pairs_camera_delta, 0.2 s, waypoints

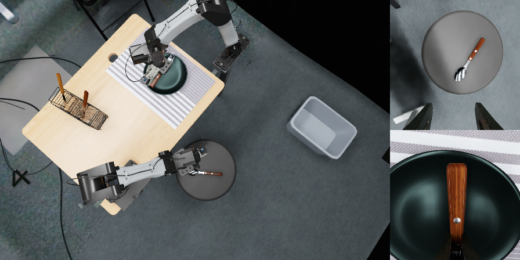R -159 -272 1075, -3 23 97, -83 -55 10, 13. L -25 145 1045, 33 12 94, 47 84 -27, 53. Camera 1712, 0 -15 -99

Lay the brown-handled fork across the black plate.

R: position x=-14 y=+4 z=+7 rotation rx=-1.6 ry=-1.8 rz=-1.9 grip=-13 | L: position x=+18 y=+18 z=+33 rotation rx=+2.0 ry=-0.3 rz=+8.2 grip=-1
